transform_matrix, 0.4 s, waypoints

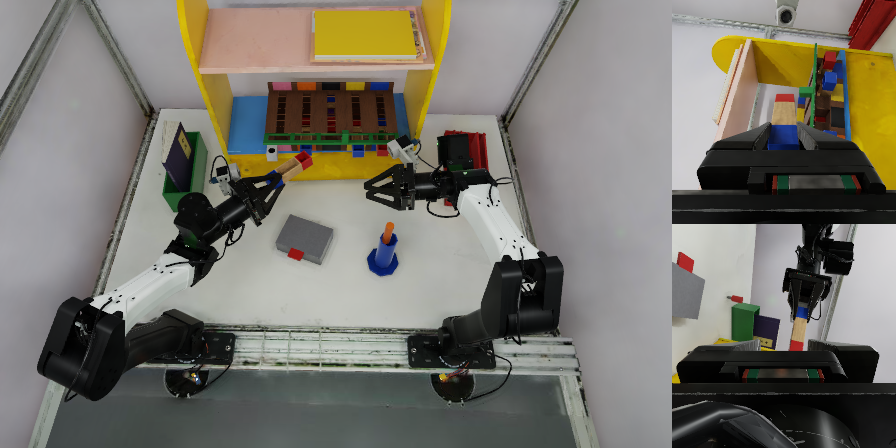R 277 -102 271, 1 98 -18, -16 17 97, 45. L 291 96 275, 64 -76 7, -4 -12 -99, 24. Camera -198 -24 969, 49 -1 -87, 1 -100 1
right matrix: -0.987 -0.158 0.008 0.277 -0.020 0.175 0.984 -0.102 -0.157 0.972 -0.176 0.271; gripper: 0.045
left matrix: -0.764 -0.036 0.644 0.291 -0.636 -0.120 -0.762 0.096 0.104 -0.992 0.069 0.275; gripper: 0.024

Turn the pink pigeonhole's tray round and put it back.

right matrix: -0.965 -0.261 0.035 0.258 -0.089 0.448 0.890 -0.121 -0.248 0.855 -0.455 0.255; gripper: 0.046
left matrix: -0.454 0.006 0.891 0.301 -0.888 -0.087 -0.452 0.106 0.075 -0.996 0.045 0.248; gripper: 0.019
